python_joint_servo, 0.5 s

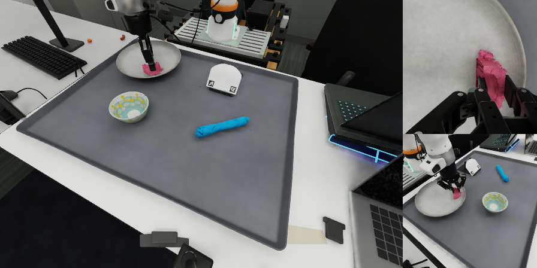R joints 35 13 -46 -140 32 148 11, 480 -94 58, 6 12 -99, 76 63 12, 26. Camera 900 302 416, -51 -23 -83, -43 90 2
arm.servo_j([0.608, 0.229, -0.807, -2.440, 0.552, 2.582, 0.200])
arm.gripper.move(0.026)

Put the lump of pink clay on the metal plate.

arm.servo_j([0.579, 0.246, -0.785, -2.439, 0.606, 2.593, 0.140])
arm.gripper.move(0.008)
